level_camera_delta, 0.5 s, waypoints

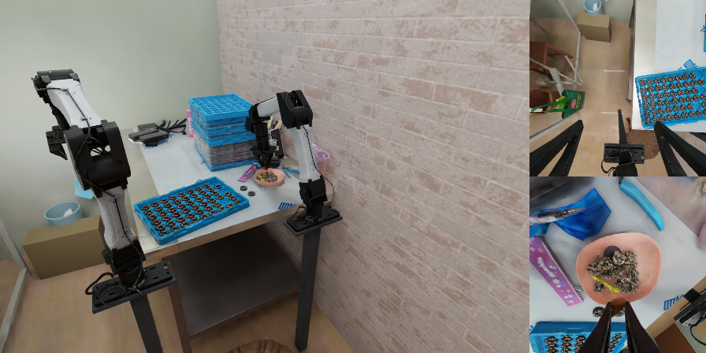R 2 571 1151, 10 99 -8, 83 -13 -55, 19. L -535 339 776, -22 88 41, 87 -1 50, 95. Camera 652, 0 48 88, 100 0 0

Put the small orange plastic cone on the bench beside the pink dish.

R558512424504462509494 L500500500
